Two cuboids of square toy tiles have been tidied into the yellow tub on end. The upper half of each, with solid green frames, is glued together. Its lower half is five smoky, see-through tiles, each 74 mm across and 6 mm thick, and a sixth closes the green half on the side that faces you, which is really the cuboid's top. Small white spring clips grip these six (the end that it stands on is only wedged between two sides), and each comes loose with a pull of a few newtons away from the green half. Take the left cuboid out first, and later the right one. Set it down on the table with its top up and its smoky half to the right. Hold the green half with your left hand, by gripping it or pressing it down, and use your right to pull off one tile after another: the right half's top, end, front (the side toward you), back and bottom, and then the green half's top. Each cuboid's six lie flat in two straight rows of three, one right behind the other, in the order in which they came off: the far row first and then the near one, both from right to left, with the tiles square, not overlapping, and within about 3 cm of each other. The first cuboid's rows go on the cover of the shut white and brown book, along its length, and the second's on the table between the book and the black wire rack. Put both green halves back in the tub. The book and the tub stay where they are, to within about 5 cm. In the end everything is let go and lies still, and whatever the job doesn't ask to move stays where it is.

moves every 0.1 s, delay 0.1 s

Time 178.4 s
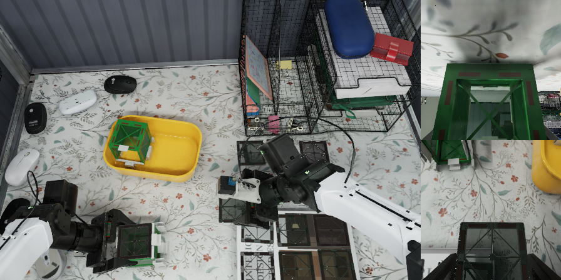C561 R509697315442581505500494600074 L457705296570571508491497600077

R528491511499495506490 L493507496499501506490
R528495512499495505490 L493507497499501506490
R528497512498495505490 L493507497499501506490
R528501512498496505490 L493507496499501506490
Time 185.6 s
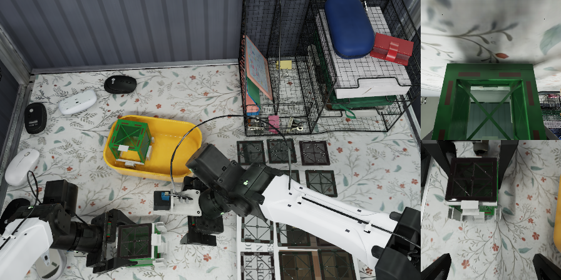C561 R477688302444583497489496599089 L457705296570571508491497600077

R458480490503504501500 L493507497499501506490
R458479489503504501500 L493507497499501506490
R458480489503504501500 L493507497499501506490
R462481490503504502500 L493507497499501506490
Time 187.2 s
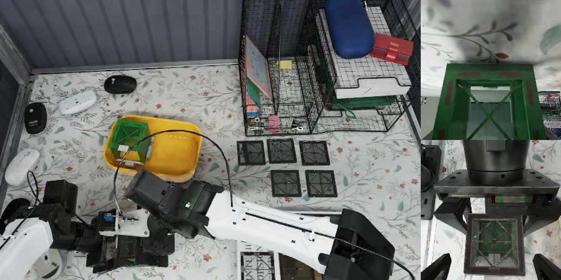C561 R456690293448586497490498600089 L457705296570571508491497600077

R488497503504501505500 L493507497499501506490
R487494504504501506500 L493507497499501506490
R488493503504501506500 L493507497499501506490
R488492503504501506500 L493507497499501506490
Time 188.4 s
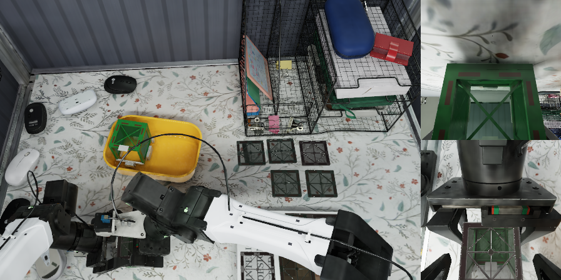C561 R453690294445583501492494599089 L457705296570571508491497600077

R500498500 L493507497499501506490
R500498500 L493507497499500506490
L493507497499501506490
L493507497499501506490
L493507497499501506490
R500498500 L493507497499501506490
L493507497499501506490
L493507497499501506490
R499501500 L493507497499501506490
R499505499 L493507497499501506490
R499507499 L493507497499501506490
R499510499 L493507497499501506490
R499513499 L493507497499501506490
R500516498 L493507497499501506490
R502517498 L493507497499501506490
R502516498 L493507497499501506490
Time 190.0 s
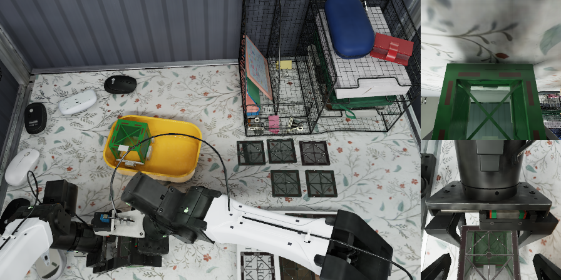C561 R452690294443582501492493599089 L457705296570571508491497600077

R502514498 L493507497499501506490
R502514498 L493507497499501506490
R502514497 L493507497499501506490
R502514497 L493507497499501506490
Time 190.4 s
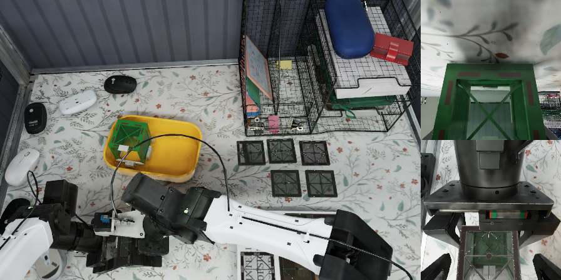C561 R452690294443582501492493599089 L457705296570571508491497600077

R502512498 L493507497499501506490
R502507499 L493507497499501506490
L493507497499501506490
L493507497499501506490
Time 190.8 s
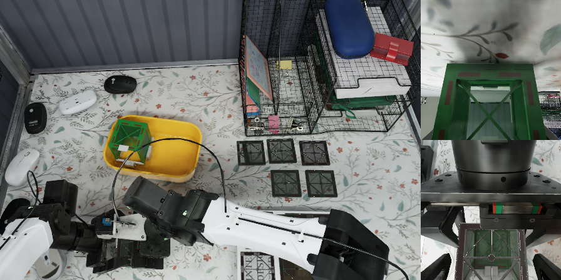C561 R453694293445584500491494599089 L457705296570571508491497600077

L493507497499501506490
L493507496499501506490
L493507497499501506490
L493507497499501506490
L493507497499501506490
R500499500500500501476 L493507497499501506490
R500499500500500501476 L493507497499501506490
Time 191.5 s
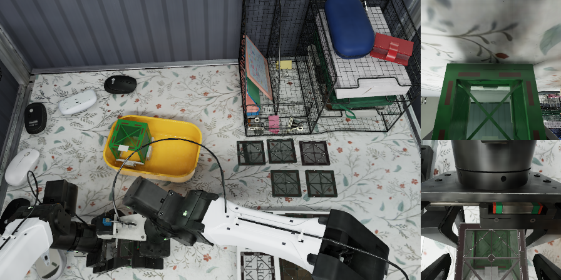C561 R453694293445583500491494599083 L457705296570571508491497600077

R500498500500500501487 L493507496499501506490
R500498500500500500492 L493507497499501506490
R500498500500500500492 L493507497499501506490
R500498500500500500492 L493507497499501506490
R500483500501500504490 L493507497499501506490
R500468500502500507490 L493507497499501506490
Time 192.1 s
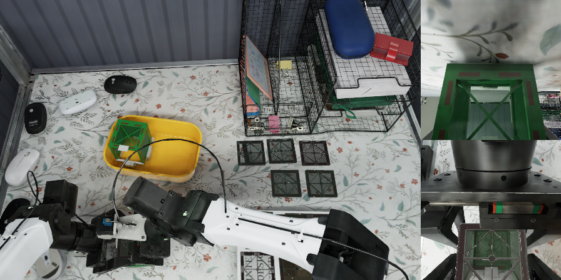C561 R453694293445583500491494599074 L457705296570571508491497600077

R512460503503500507490 L493507497499501506490
R524453505503500507490 L493507497499501506490
R527452506502500506490 L493507497499500506490
R537459510501499503490 L493507497499500506490
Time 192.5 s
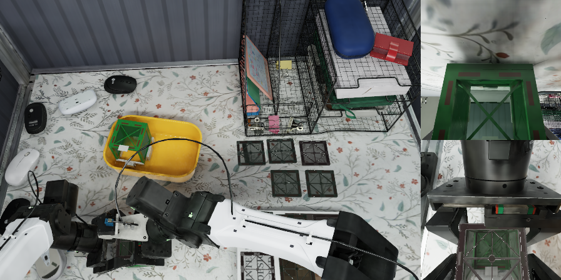C561 R454689293441581502492492599074 L457705296570571508492497600077

R537477513500497501490 L493507497499500506490
R540498513498496498490 L493507497499500506490
R541505514497496497490 L493507497499500506490
R539501516498497499490 L493507497499500506490
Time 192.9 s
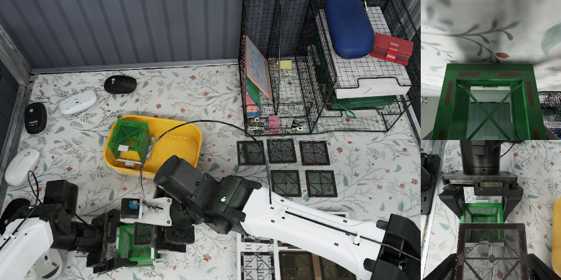C561 R466682299440580502493492599074 L457705296570571508492497600077

R537496517499497501490 L493507497499500506490
R535496517500497502490 L493507497499500506490
R534498516500497502490 L493507497499500506490
R532503517500497502490 L491496495499501507490
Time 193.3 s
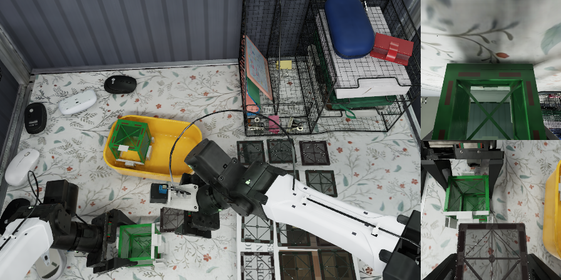C561 R478684306441581502495493600074 L457705296570571508492497600077

R531505517500497502490 L490484494499501509490
R530507518501497502490 L492474499504504512490
R529507518501498502490 L500464505511507510490
R528506519501498503490 L507462515517510507490
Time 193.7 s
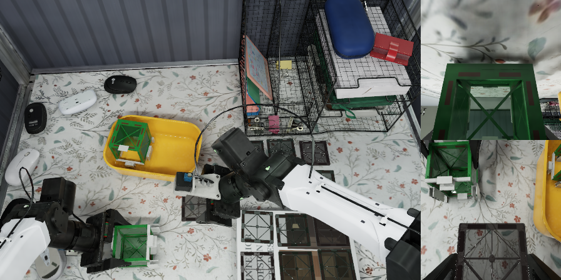C561 R488689313442581502497495600074 L453705296560579508494495600077

R527506520502498503490 L512463521521511505490
R526507521502498503490 L513465525523512504490
R526510521502497503490 L514465528525513504490
R526514520501497502490 L515462530527515504490
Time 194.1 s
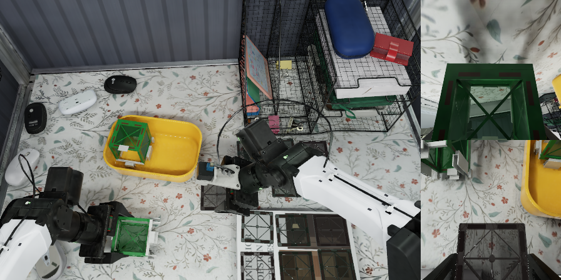C561 R498692321442581505499494600074 L453700300550585514506480598077

R527519519500497502490 L515460531529516505490
R527524517499496501490 L516460530528517505490
R527525516498496501490 L516461529528517506490
R526525516498496502490 L516462529526516506490
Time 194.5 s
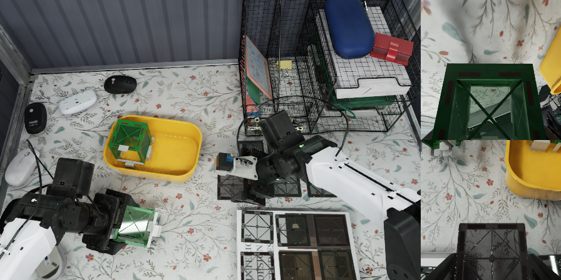C561 R508697328442581507501492600074 L455695306542588523523465591077

R526525515498496502490 L516462530525516506490
R523526513499496502490 L516461531524516506490
R521527512499496502490 L517462532523516506490
R514527507499496503490 L518463532522516507490
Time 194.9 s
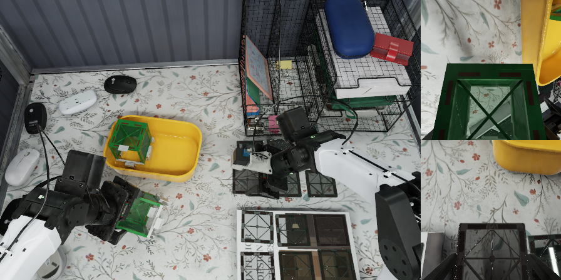C561 R517705335442581506501493600074 L457690312535588533540455580077

R508527504499497503490 L518463531521516507490
R503522498498497502490 L518460532522517508490
R500518496498497502490 L518457534524518508490
R499510497498498502490 L518456534524518509490
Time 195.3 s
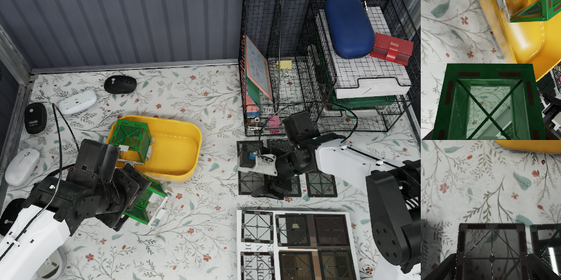C561 R520713337442581506500492600074 L460686319527588540556452567077

R499507497498498502490 L518455534524518510490
R500505496497499502490 L518456535524519510490
R500505495497498502490 L518456535524519510490
R500505494496499502490 L518458535524519511490
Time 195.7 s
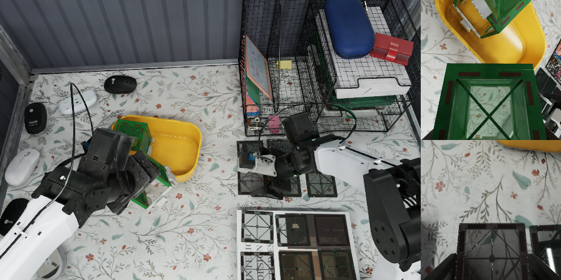C561 R520714337442581507499491600074 L462681326520585549573453550077

R500505494496499502490 L519458535523520511490
R501504495496499501490 L520459535523520511490
R501503496497499501490 L520459536523520512490
R501501497 L521462536522521512490
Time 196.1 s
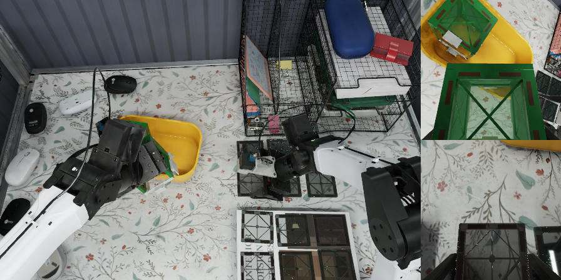C561 R520715336441580505498492600074 L464678333515582556585460534077

L521463536522521512490
L521466536521521512490
L522468536520521513490
L523472537519522513490
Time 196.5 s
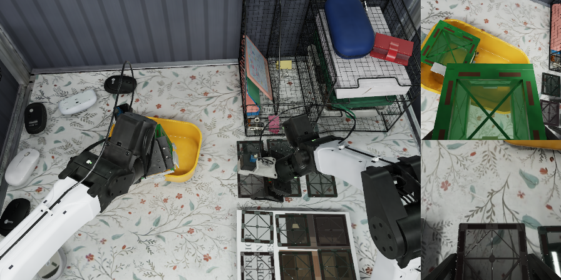C561 R520715335440580503498494600074 L466679340510578562596477514077

L524474538519522513490
L523478535517519510490
L523478532516516506490
L523477528515514502490
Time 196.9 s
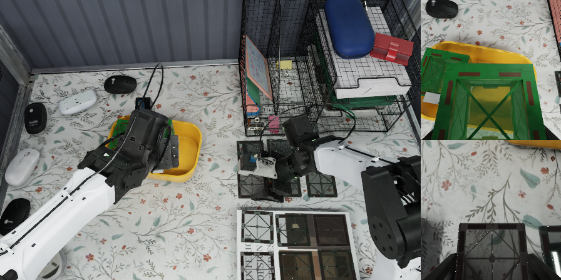C561 R520715335440580503498495600074 L468683347506576565600494497077

L522475525514512500490
L521473521513510497490
L520476518511508496490
L519478515510507495490
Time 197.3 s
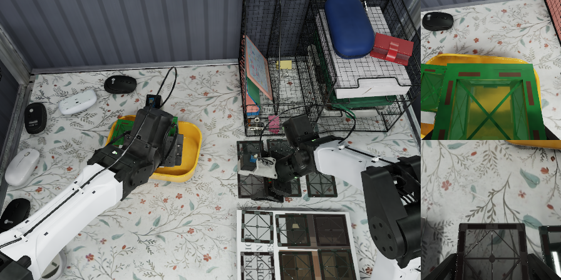C561 R520715335440580503498495600074 L469685351506573568599501490077

L519480514509506494490
L519482513509506494490
L519484513508506494490
L518483512508506494490
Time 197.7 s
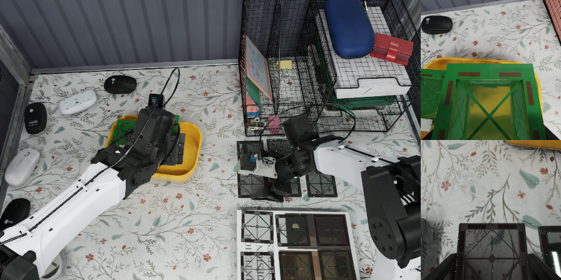C561 R520715335440580503498494600074 L469686352506573569599502489077

L518480511508506493490
L517478509508506493490
L517476509508506493490
L517476509508506493490
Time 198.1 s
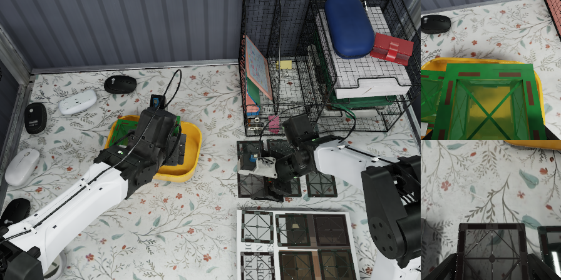C561 R520715335440580503498494600074 L470687353506573569599503489077

L517476509508506493490
L516477508507505493490
L513480506506504494490
L509482504504503495490
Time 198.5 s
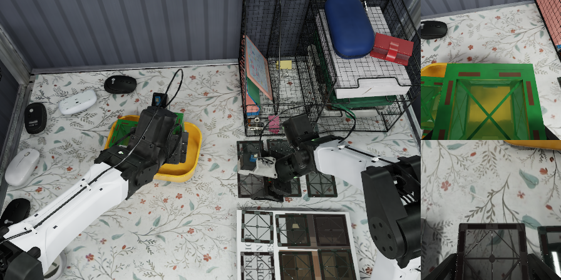C561 R520715335440580503498494600074 L472686354509570571599501486077

L505484503504502497490
L502486502503501498490
L500490501
L499495501
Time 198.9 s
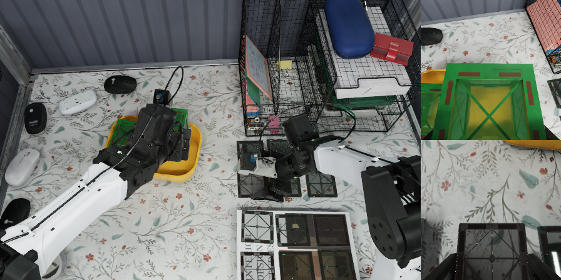C561 R520715335440580503498494600074 L474682355514568572599498483077

hold
L499502499
L499502499
L499503499
L499502500
L499502500
L499503499
L499503499
L499502499
L499502499
R500500500500500500514 L500506502501500499490
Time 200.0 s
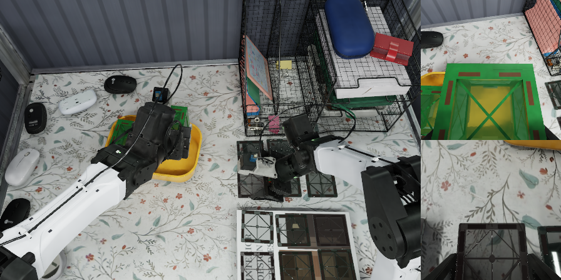C561 R520715335440580503498494600074 L475681355514567573599498483077

R500500500500500500509 L501510504503500498490
R500500500500500500505 L501519504503500498490
L501530502501501499490
L500536500
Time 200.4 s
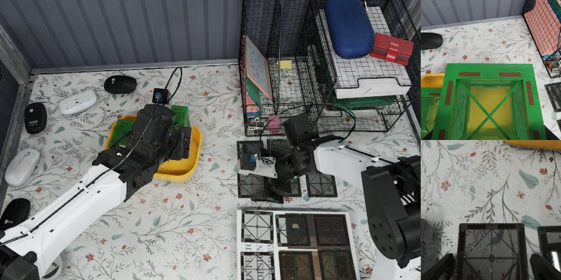C561 R520715336440580503498494600082 L475682356515565575599497483077

L501539500
R499488503504500501500 L501543499498502500490
R498476506508500502500 L500545498497502501490
R503467506507500501507 L500538499498502501490
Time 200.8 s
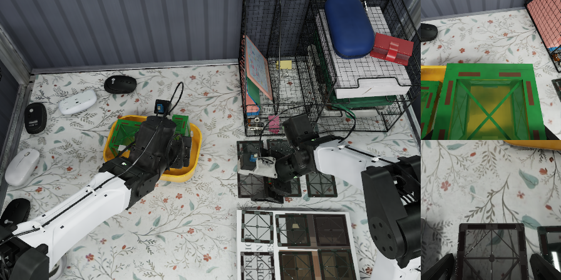C561 R520715336440580503498494600082 L475691355515565574598497483077

R508458506506500501507 L500531499
R520460505504500498505 L500526499
R529467501502500496500 L499525499498501500490
R536474496499499494500 L499523498
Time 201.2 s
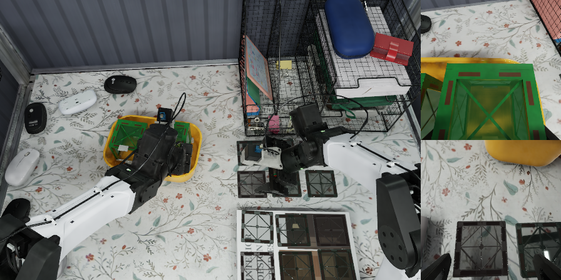C561 R523705339439579509499489599088 L475697355515566574598498482077

R538477493498499493500 L499521498497501500490
R537476492498498493500 L498518497497501500514
R537475491498498493500 L498518497497501501514
R536475491498497493500 L498518497497501501512
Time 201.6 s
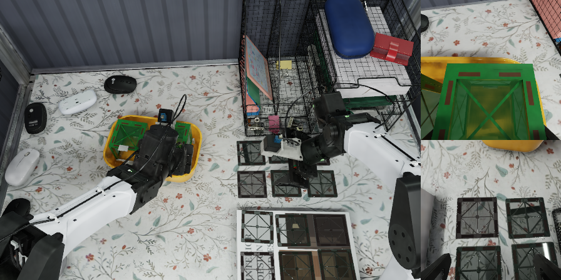C561 R535700341443582509501490600089 L475698355516565574598497481083

R537475490498497493500 L497520495496501501500
R537475489498497493500 L496512494497501501500
R537477488497497493500 L497501495499500500500
R536477488497497493500 L499481498504500498500
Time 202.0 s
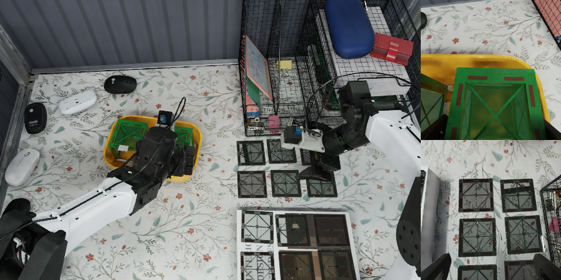C561 R546693343448585508501491600089 L475700355516566574598497481089

R535478487496497493500 L500466499507500496500
R529483486495497494500 L499454496509500496500
R523489486495497495500 L499450493509500496500
R513496485494497496500 L499462492506500497500
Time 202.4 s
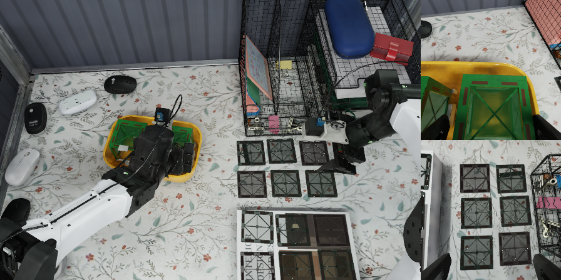C561 R557686343452587510500489599089 L475693355518561577598495481089

R506501486494497497500 L497474488
R502502488495497498500 L496483486
R501503491496498498500 L496483484
R501502492496498499500 L497482485
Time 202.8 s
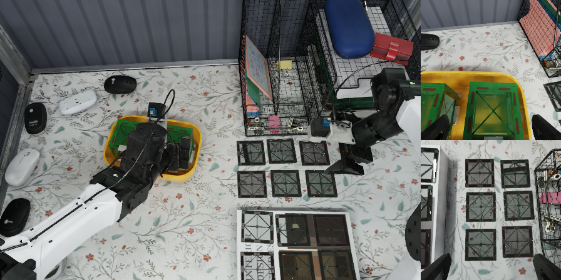C561 R559685342454589507499491600089 L474685353520557580598494481089

R501502493496499499500 L498484487
R501501494497499499500 L498486489
R500501495 L498486490
R500500497 L498484490
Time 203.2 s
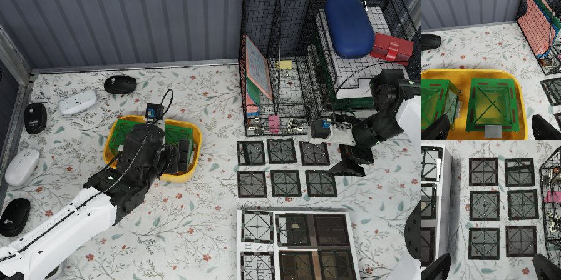C561 R560685340455589504498494600089 L474682351520558579598494480089

L498482491
L498481492
L499483494
L499484495
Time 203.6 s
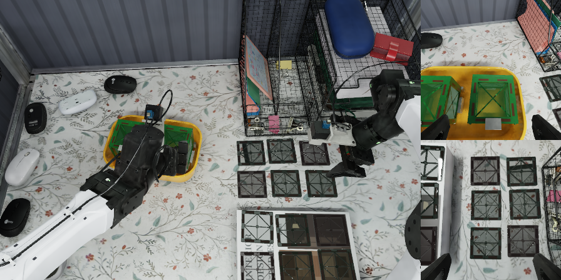C561 R560685340455589504497495600089 L473681349520559578598494480089

L500485497
L500485497
L500484498
L500484498
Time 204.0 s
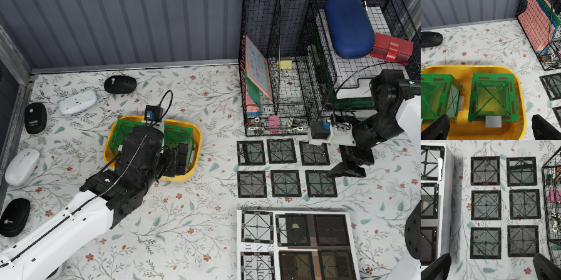C561 R560685340455589504497495600089 L473681348519560578598495480089

L499485499
L499491499
L499498499
L500503499
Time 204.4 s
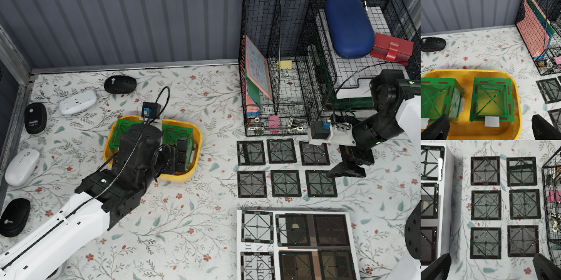C561 R560685340455589504497495600089 L473677348519557580598494481089

L500503500
L500502500
hold
hold
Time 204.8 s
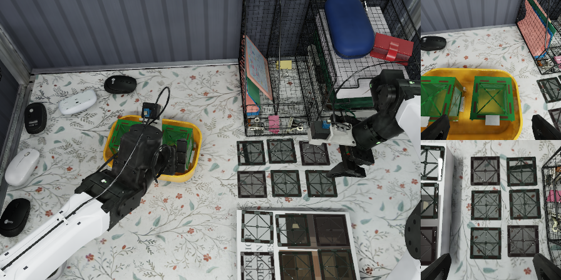C561 R560685340455589504497495600089 L473677348519558580598494481089

hold
hold
hold
hold
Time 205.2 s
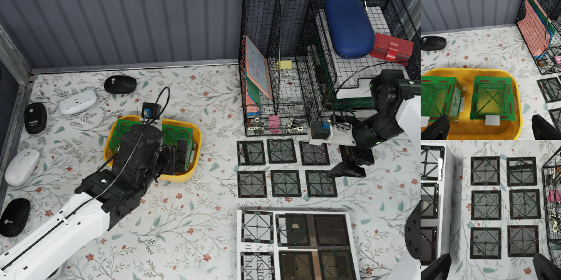C561 R560685340455589504497495600089 L473677348519558580598494481089

hold
hold
hold
hold
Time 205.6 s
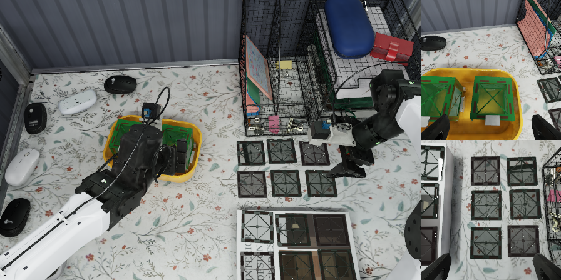C561 R560686340455589503497495600089 L473677348519558580598494481089

hold
hold
hold
hold
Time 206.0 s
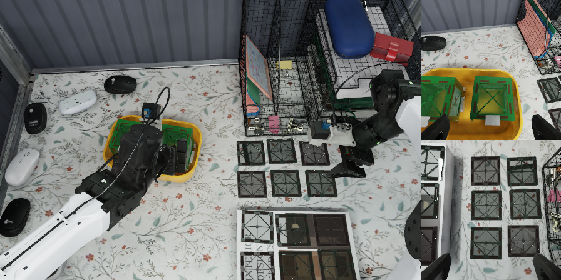C561 R560686340455589503497495600089 L473677348519558580598494481089

done
